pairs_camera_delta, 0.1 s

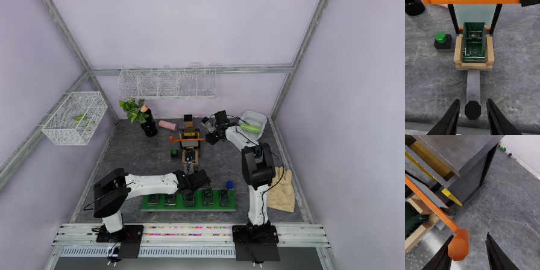R 41 15 976, -41 19 89, 70 -55 44, 43. L -68 201 868, -5 -11 99, 100 -4 4, 41. Camera 884, -2 -63 -77

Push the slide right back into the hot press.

R: position x=-11 y=-5 z=-6 rotation rx=+1.3 ry=-3.1 rz=-1.1 grip=-43 | L: position x=+1 y=+1 z=+2 rotation rx=-0.5 ry=+0.3 rz=+0.2 grip=-2
